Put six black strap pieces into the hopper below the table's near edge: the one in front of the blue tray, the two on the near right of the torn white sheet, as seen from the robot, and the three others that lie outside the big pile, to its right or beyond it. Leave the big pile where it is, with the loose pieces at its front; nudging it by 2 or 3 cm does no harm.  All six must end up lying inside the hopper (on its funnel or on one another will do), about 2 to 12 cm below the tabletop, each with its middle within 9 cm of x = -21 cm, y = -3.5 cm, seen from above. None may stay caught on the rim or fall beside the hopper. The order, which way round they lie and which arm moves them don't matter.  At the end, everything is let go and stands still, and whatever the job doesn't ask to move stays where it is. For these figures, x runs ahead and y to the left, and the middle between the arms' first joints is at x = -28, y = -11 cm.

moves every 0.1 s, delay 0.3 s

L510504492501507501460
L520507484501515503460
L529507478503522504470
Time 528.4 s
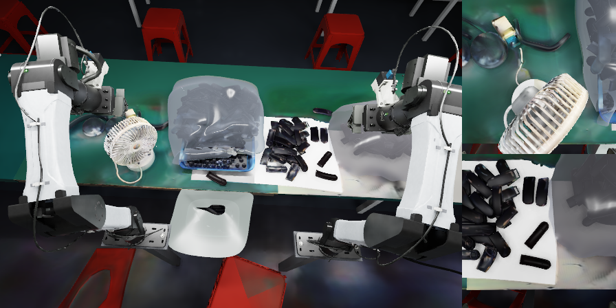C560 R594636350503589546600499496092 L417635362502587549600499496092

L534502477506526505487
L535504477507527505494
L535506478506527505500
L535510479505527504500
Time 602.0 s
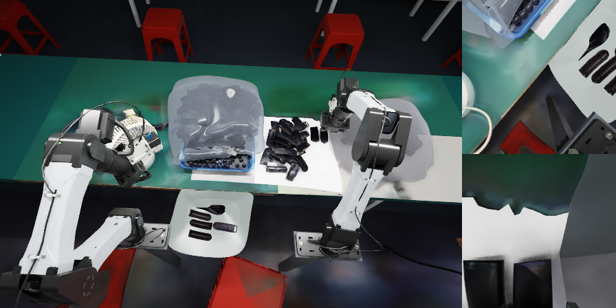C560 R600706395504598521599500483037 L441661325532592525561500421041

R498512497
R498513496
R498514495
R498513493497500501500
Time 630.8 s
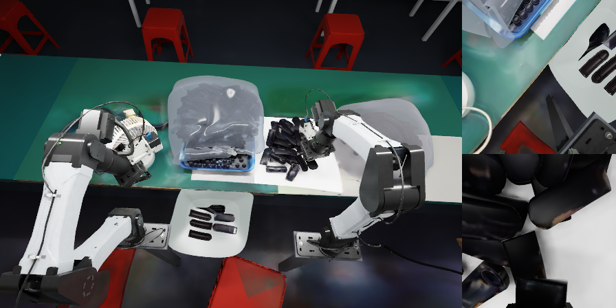C560 R572697356497599511596500529030 L441661325532592525561500421041

R472479492509490505500
R468481490509490505500
R461482486508488505500
R470482493508493505500
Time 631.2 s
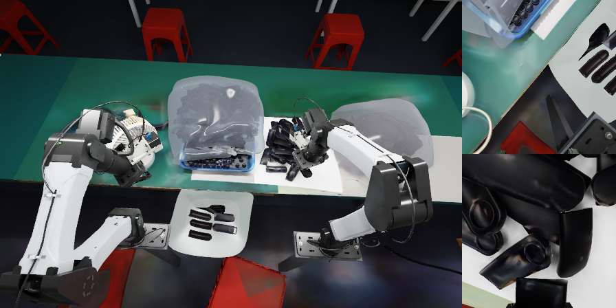C560 R564696348496599511591499541030 L441661325532592525561500421041

R467483497508494505500
R462484498508493505500
R455484497508491506500
R466484502507495506500
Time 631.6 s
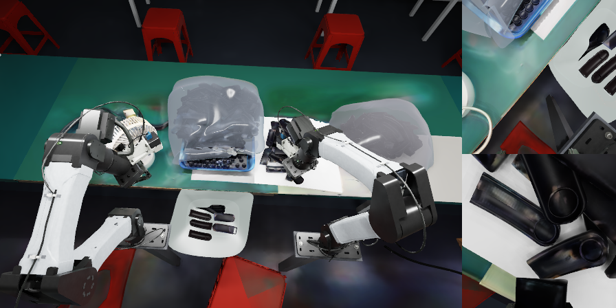C560 R554697342494599510585500553030 L441661325532592525561500421041

R464486504506495505500
R458487506506493505500
R448485506507491506500
R456479512508494508500
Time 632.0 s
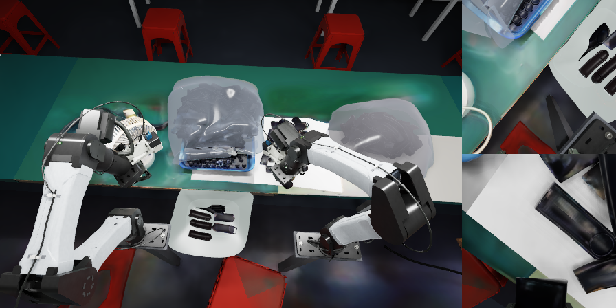C560 R544697337492599509578500562030 L441661325532592525561500421041

R457478509509494508500
R454479503508493508500
R447481497507491508500
R456480502507494509500
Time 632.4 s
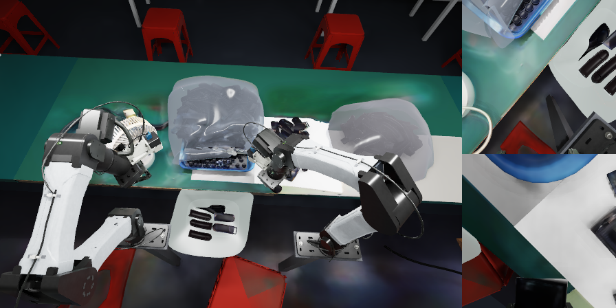C560 R534700334493599507571500571030 L441661325532592525561500421041

R459480498507494509500
R459480492507493509500
R454481484506491509500
R461480492506494510500
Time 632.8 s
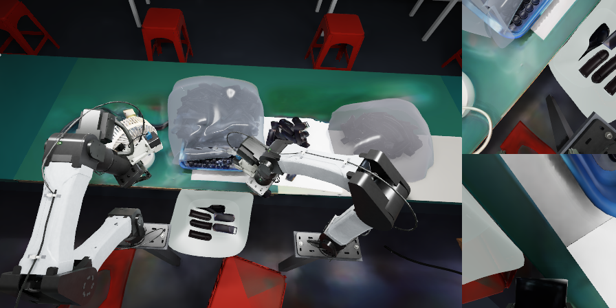C560 R523701328492599506561500579030 L441661325532592525561500421041

R463480489505494510500
R463480484505493510500
R460482475504491509500
R465482484504494509500
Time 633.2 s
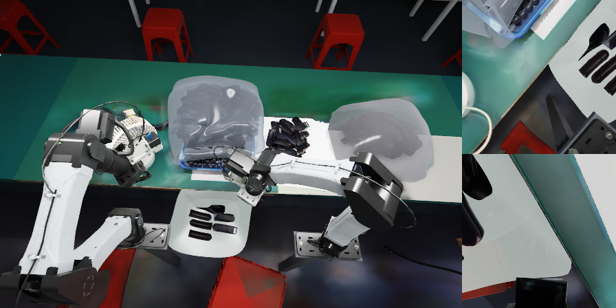C560 R517702321491599506553500585030 L441661325532592525561500421041

R465482484504494510500
R462482480504493511500
R459483472503491510500
R464483481503494509500
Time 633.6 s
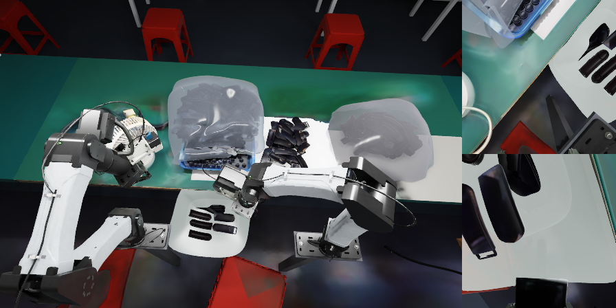C560 R511703311491599505544499590030 L441661325532592525561500421041

R463487483502494510500
R460492481502493511500
R458497474502490511500
R464492482502493510500
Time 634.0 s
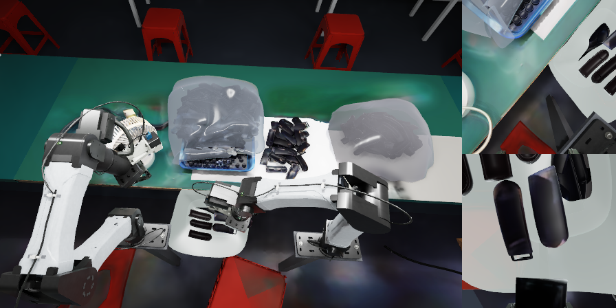C560 R506705302490599504533499594030 L441661325532592525561500421041

R467498489501494510500
R467504494501494510500
R471509493501492509500
R477508492500491506500
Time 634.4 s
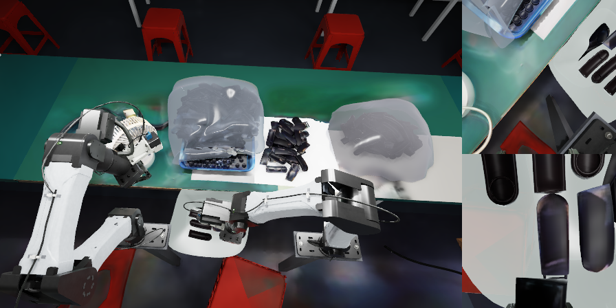C560 R500711294488599504523499597030 L441661325532592525561500421041

R482501495500493506500
R483499497500495506500
R483498498500496507500
R483499498500496507500
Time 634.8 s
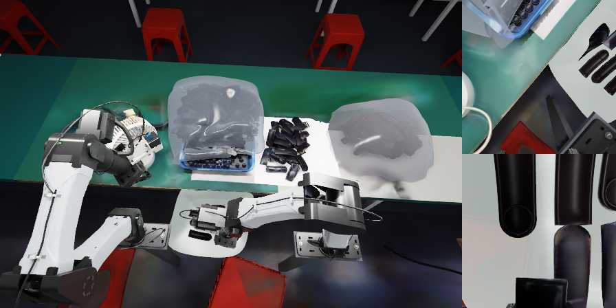C560 R496718293486599504518499598030 L441661325532592525561500421041

R484499498499496506500
R484497498499496506500
R483496498499497506500
R484496498500497506500
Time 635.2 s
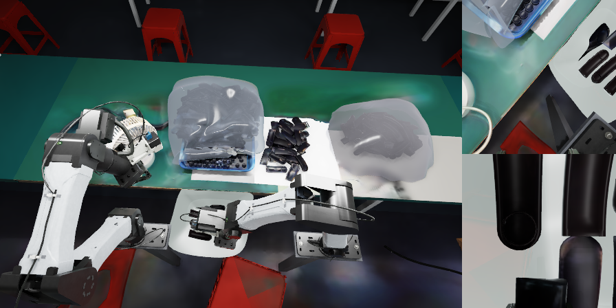C560 R496722293486599504516499599030 L441661325532592525561500421041

R484497498500497506500
R485495498499497506500
R486494498499498505500
R487493498499498505500
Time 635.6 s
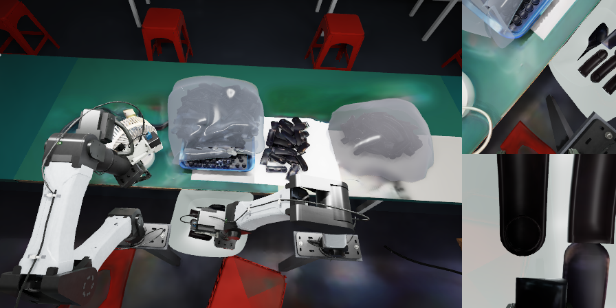C560 R495724293485599504515499599030 L441661325532592525561500421041

R486492499499498505500
R487492499499498505500
R487492499499498505500
R487493499499499505500
R489493499499499504500
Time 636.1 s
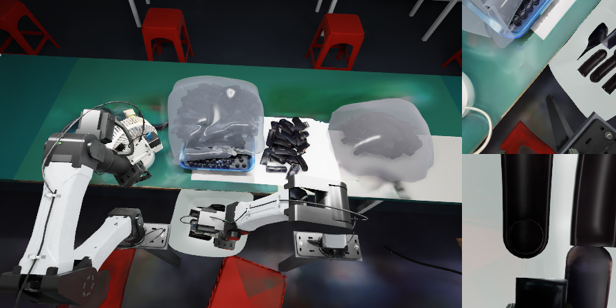C560 R495724293484599504514498599030 L441661325532592525561500421041

R491493499500499503500
R492494500
R492494501
R494495501
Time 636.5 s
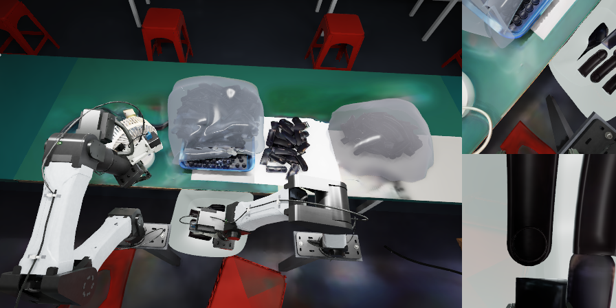C560 R494724292482598503513500599030 L441661325532592525561500421041

R495496501
R497497500
R498498500
R499498500
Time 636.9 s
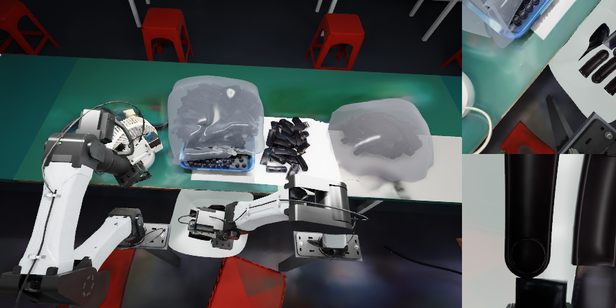C560 R492723292481598503512500599030 L441661325532592525561500421041

hold
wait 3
R500499500500501500514
R501499500500501500511
R501499500500500500506
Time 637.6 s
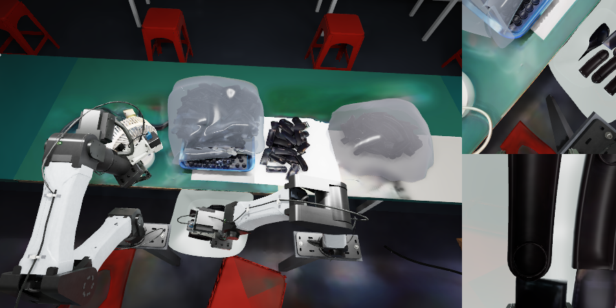C560 R492723292480598503512500599032 L441661325532592525561500421041

hold
hold
hold
R500486501
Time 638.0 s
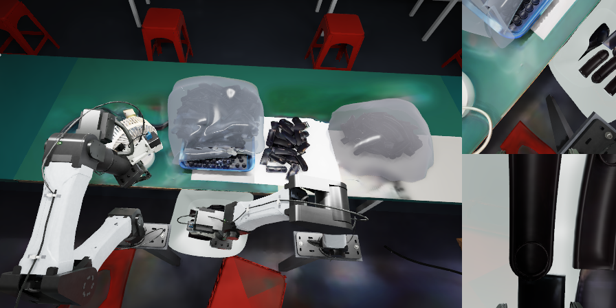C560 R492723292480598503512500599042 L441661325532592525561500421041

R500473501
R498454502
R494441503500501505500
R503439507500500506500
R511441512500500505500
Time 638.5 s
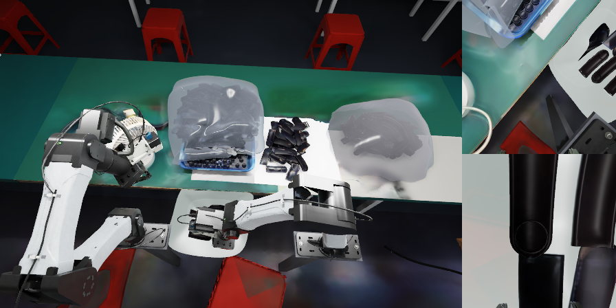C560 R495717292485599502512500599042 L441661325532592525561500421041

R525450517500500504500
R532457523500501503500
R535468523
R538480520
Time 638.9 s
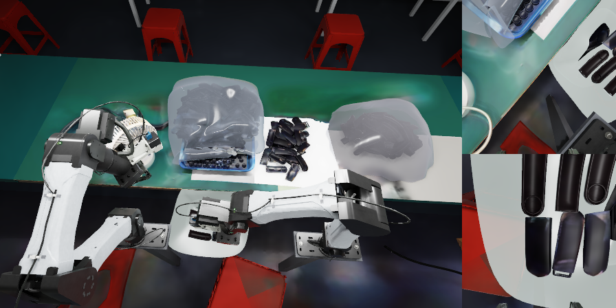C560 R501695295482598503513499599042 L441661325532592525561500421041

R538490516
R540494515498498498500
R540492515498497498500
R538492514498497499500
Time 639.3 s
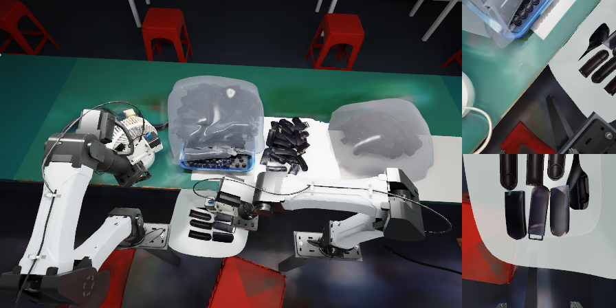C560 R511685300479598505514498599042 L441661325532592525561500421041

R537492513499497499500
R535494512498497498500
R532496510498497498500
R525499508498497499500
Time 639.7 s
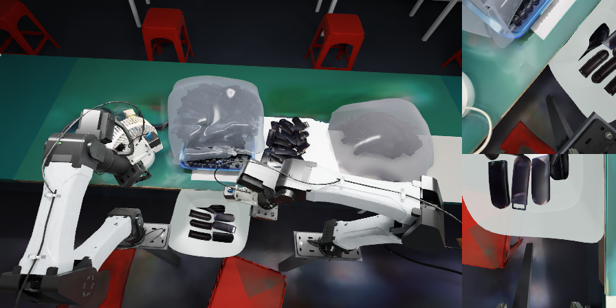C560 R523679306479598505515498599042 L441661325532592525561500421041

R520499506498496499500
R517501504497497499500
R514501503497497499500
R511501502498498500500
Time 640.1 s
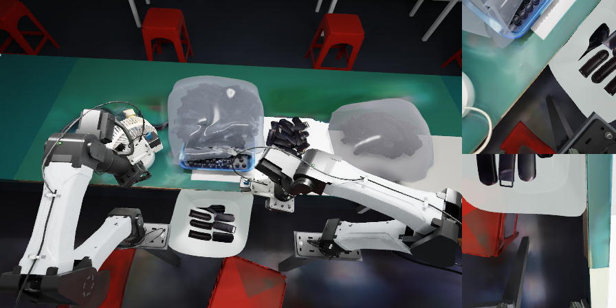C560 R532675309479598505514498599042 L441661325532592525561500421041

R510500502
R509500502
R509500502
R508500503
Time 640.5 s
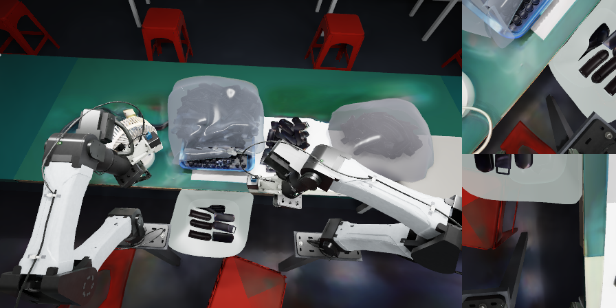C560 R536674310480598505513498599042 L441661325532592525561500421041

R506500502
R503500501
hold
hold
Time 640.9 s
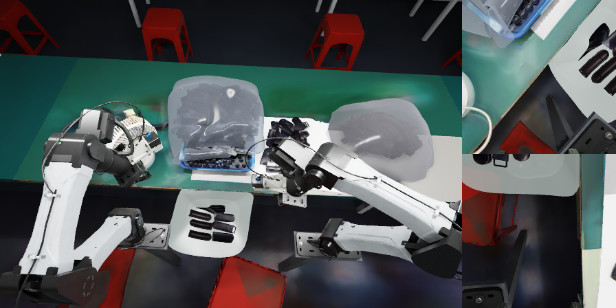C560 R539674311481598504513498599042 L441661325532592525561500421041

hold
hold
hold
hold
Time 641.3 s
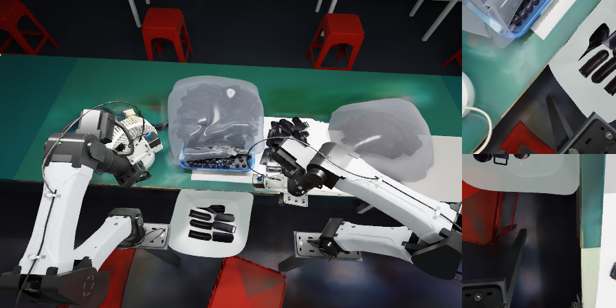C560 R539674311480598504512499599042 L441661325532592525561500421041

hold
hold
hold
hold
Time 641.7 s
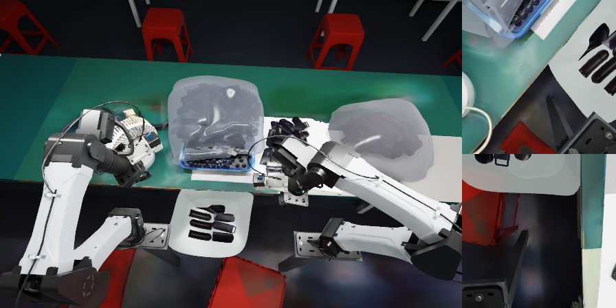C560 R539673311479598503512500599042 L441661325532592525561500421041

hold
hold
hold
hold
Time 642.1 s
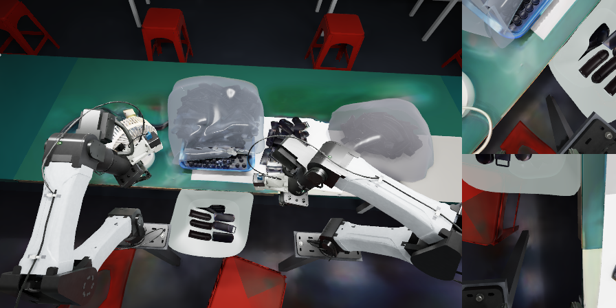C560 R539673311479598503512500599042 L441661325532592525561500421041

done
